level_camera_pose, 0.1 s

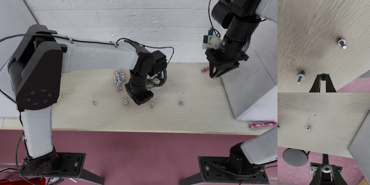R 255 363 338, 1 100 -1, 98 -1 20, 19. L -8 507 319, -1 100 0, 58 1 -82, 11. Camera 556, -1 81 59, 100 2 0
R564591334501600499598499520019 L498627330499600500558501418011

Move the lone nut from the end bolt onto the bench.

R564591334501600498598499520014 L498629329498600499559500419007
